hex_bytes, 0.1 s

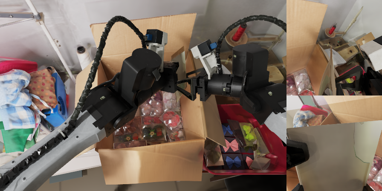R 109 499 305, -80 45 39, 58 45 68, 69. L 81 444 320, 61 37 70, 78 -44 -44, 8. Camera 965, -1 89 46, 100 1 0

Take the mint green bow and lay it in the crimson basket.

80080080080080080070A7FC7FD7DD8027F47F7B23
